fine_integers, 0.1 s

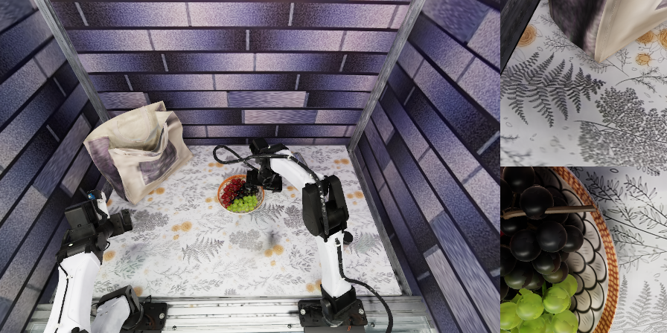R 411 -105 95, 15 10 -98, -9 -99 -11, 89. L 255 400 150, 70 23 -68, 31 -95 0, 94. Camera -138 -38 870, 65 -2 -76, -2 -100 1
41109,-10459,9509,-30264,1444,-2257,8947,25475,39955,15011,-27333,-4361,-12038,9420

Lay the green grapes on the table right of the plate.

39407,-8181,10015,-30845,3260,-1307,9044,25472,39953,15005,-27336,-4359,-12035,9420
